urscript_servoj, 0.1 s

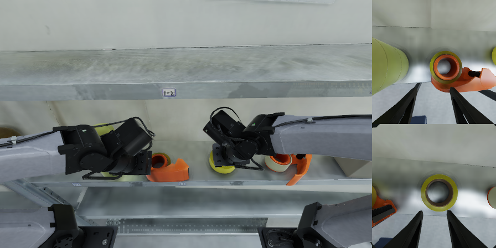R joints 49 79 47 -38 21 42, 230 -129 90, 47 1 -88, 6 -100 2, 48. L joints -52 65 40 -43 -18 -48, 195 153 101, 47 -8 -88, -3 -100 8, 65. Camera -90 -5 557, 72 2 -69, 1 -100 -1
servoj([0.8577, 1.3718, 0.8247, -0.6652, 0.3747, 0.7330]) # right
rq_move(122) # right
servoj([-0.9112, 1.1262, 0.7000, -0.7466, -0.3116, -0.8372]) # left
rq_move(75) # left

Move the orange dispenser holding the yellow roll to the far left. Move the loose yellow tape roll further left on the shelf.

servoj([0.8857, 1.4026, 0.8664, -0.6246, 0.4458, 0.7855]) # right
rq_move(124) # right
servoj([-0.8963, 1.1638, 0.7140, -0.6494, -0.3608, -0.7143]) # left
rq_move(76) # left
